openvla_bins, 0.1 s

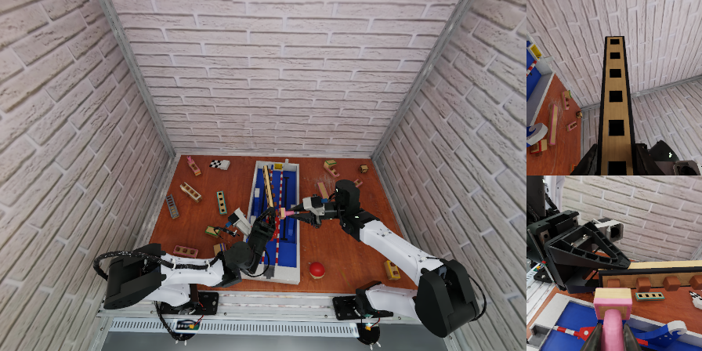R 94 126 707, -99 9 9, -4 -90 43, 17. L 22 120 702, 38 -79 48, 16 -46 -87, 31. Camera 890, 1 -63 -78

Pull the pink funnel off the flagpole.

128 128 128 128 129 128 0 128 128 127 128 128 128 0
